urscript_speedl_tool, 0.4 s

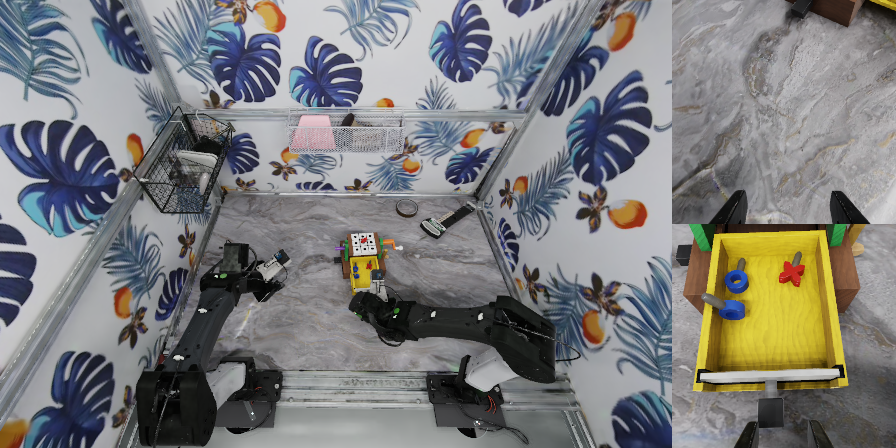R 119 836 376, -5 70 71, 100 2 5, 29. L -178 770 405, 42 78 47, 61 13 -78, 49. Camera 907, 0 78 63, 100 0 0

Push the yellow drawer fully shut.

speedl(in_tool([-0.019, -0.004, 0.017, 0.02, 0.03, -0.06]), a=5) # right
rq_move(172) # right
speedl(in_tool([-0.030, -0.009, -0.009, 0.00, 0.07, -0.21]), a=5) # left
rq_move(120) # left
